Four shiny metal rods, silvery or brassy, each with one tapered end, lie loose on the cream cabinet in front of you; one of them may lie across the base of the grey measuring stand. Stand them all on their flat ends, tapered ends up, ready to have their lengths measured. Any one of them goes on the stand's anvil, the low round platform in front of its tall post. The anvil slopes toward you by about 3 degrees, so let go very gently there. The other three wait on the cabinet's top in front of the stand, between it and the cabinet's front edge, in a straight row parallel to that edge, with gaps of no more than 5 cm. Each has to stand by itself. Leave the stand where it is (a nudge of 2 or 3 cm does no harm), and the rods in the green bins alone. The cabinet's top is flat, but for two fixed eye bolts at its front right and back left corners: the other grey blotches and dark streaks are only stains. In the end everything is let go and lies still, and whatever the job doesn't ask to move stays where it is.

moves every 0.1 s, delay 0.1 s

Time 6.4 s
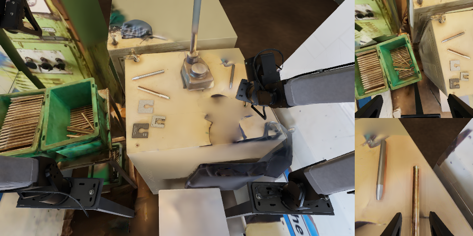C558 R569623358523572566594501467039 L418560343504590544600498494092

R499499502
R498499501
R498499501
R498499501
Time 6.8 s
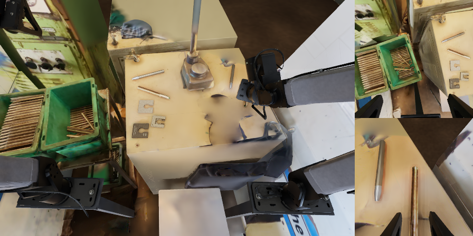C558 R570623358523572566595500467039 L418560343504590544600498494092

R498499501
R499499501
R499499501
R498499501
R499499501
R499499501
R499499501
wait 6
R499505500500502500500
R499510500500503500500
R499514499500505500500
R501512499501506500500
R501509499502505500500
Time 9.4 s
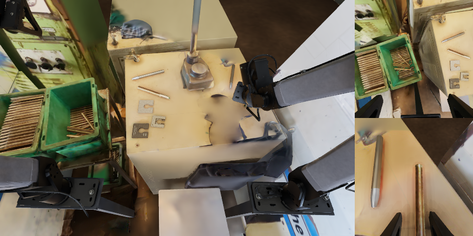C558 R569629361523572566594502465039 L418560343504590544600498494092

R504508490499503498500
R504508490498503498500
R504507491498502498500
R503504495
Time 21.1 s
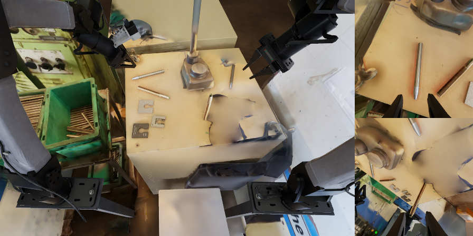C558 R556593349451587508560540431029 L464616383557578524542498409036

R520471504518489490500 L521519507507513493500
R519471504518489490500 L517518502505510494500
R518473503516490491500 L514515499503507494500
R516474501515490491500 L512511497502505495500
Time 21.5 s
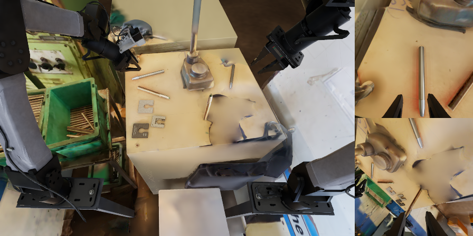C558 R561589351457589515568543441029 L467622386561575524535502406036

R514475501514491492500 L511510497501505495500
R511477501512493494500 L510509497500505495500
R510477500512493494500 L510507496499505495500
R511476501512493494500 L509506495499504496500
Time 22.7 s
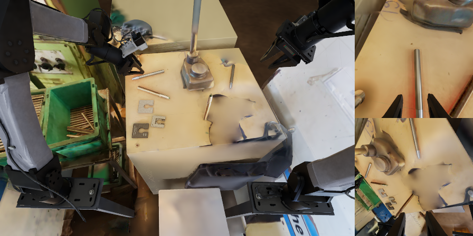C558 R566586352464591521579542455029 L470625385566572522531502405036

R503482500506498498500
R502489500504499499500
R501498499
R500502499
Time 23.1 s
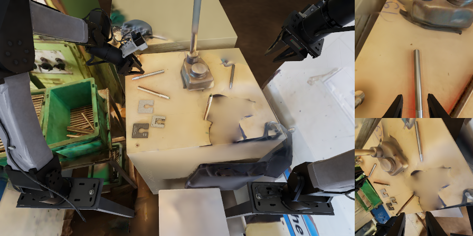C558 R567580352465590527580543459029 L470625385566572522530501405036

R500503500
R500503500
R500503500
R500503500
R500503500
R500503500
R500503499
R500503499
R499503499
R499502499
hold
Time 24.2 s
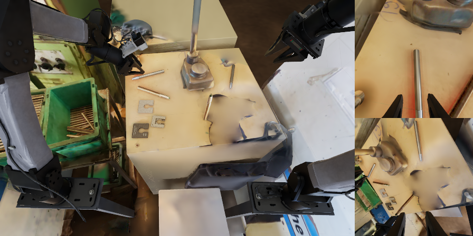C558 R567580352465590526580543459029 L470625385566572522530501405036

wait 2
L500503498500498501500
L500505495500497501500
L499509496500497501500
L498507501502496501500
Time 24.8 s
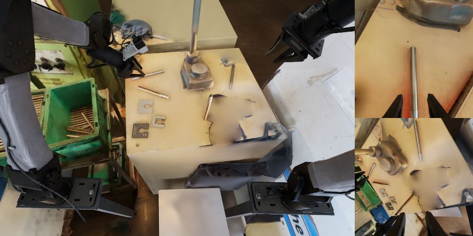C558 R567580352465590526580543459029 L471628382566572521531499405036

L498503507504496501500
L497504507504497501500
L498504508503497501500
L497506507502498501500
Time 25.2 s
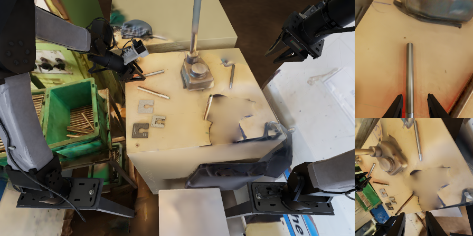C558 R567580352465590526580543459029 L471630382566572522532500405036

L497509506
L497511504
L497508504
L497504503
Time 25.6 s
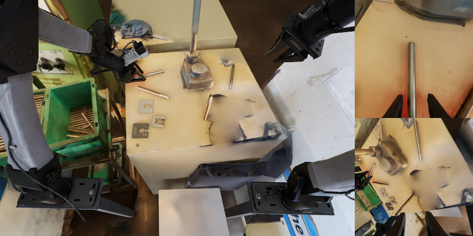C558 R567580352465590526580543459029 L471632382566571523532500405036

L497502504
L497502503
L497502503
L497502503
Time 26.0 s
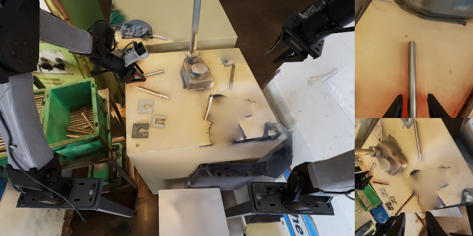C558 R567580352465590526580543459029 L471633382566571523532501405036

L497502503
L497502502
L498502502
L498501501
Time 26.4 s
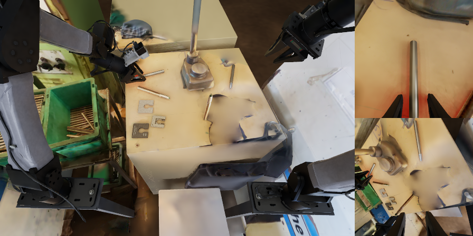C558 R567580352465590526580543459029 L471633383566572524533501406036

hold
hold
hold
L500500500500500500464
L500500500500500500464
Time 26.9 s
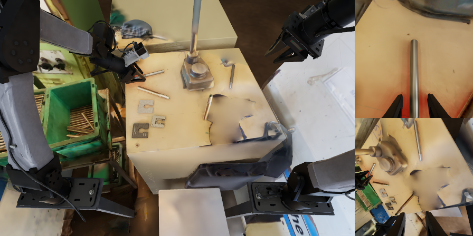C558 R567580352465590526580543459029 L470633383565572524533501406025

L500500500500500500486
L500500500500500500488
L500500500500500500488
L500500500500500500488
L500493500
L500486500
L500473500
L500460500
L505454499502502504490
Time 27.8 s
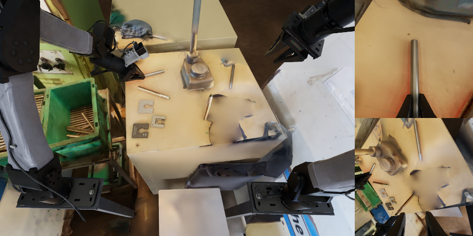C558 R567580352465590526580543459029 L470633383565572523533501406013

L510449499505504508490
L518450498509508513490
L524454495511511517490
L526462491512513520490
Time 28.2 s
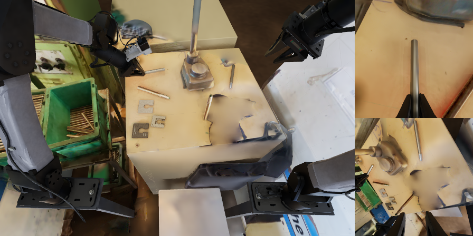C558 R567580352465590526580543459029 L473627382558578522531504405013

L524468489512514522490
L521470488513515523490
L519469488514516522490
L517468487515517521490
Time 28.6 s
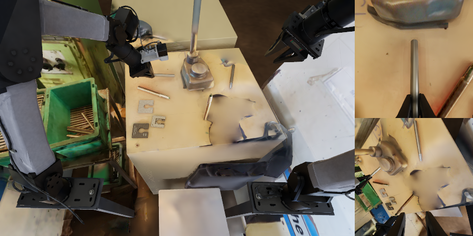C558 R567581352465590526580543459029 L482626376544588520514515402013

L515466486515519520490
L513464485515520518490
L512465482514521518490
L510465479514522517490
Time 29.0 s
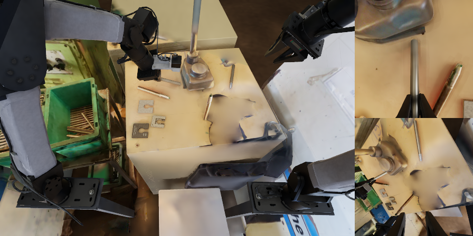C558 R567581352465590526580543459029 L488624370531593522491526404013

L508466478514522517490
L507466476513523517490
L505467475513523517490
L503469474512523517490
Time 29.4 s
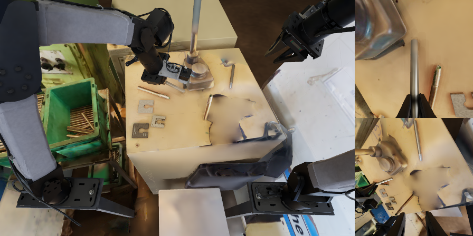C558 R567581352465590526580543459029 L493620363521594526466532412013

L502470473512523517490
L502470473512523518490
L503469474512522518490
L506469475512521519490
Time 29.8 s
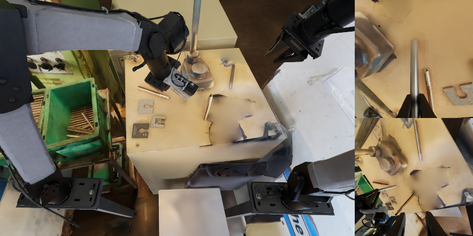C558 R567581352465590526580543459029 L497616355514594531442533426013

L508469477513520520490
L512466480514518521490
L517463484516516521490
L518465486517515522490
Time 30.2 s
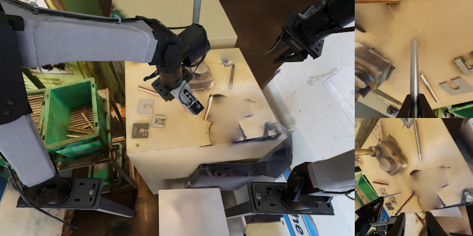C558 R567581352465590526580543459029 L503613346505592538422528443013

L515474485516514524490
L508482484515514526490
L505481485516514526490
L503480486518515525490
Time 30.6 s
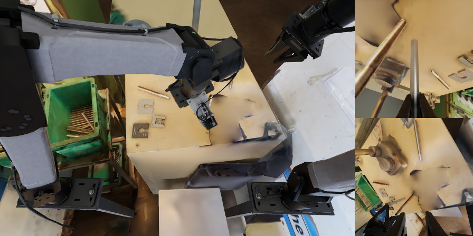C558 R567581352465590526580543459029 L513608339498587550410521461013

L503479488519516524490
L502484491518515522490
L502487496517514521490
L499489501515510517490
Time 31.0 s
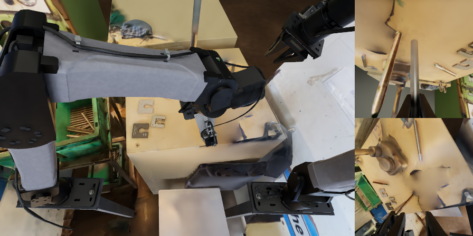C558 R567581352465590526580543459029 L517608332493578562403509478013

L496491504512507513490
L494493506509504509490
L494496506508502507490
L494498505506502506490
